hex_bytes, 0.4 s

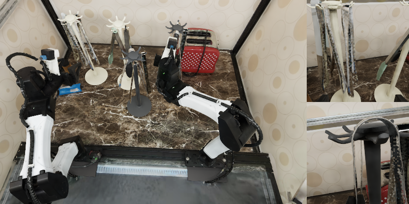R 78 533 561, 15 -4 99, 98 12 -15, 3. L -332 540 472, 29 14 95, 96 -1 -29, 73. Camera 862, 2 88 48, 100 -2 0

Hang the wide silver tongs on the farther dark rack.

8027FB804800800800FFF800800800800800800345
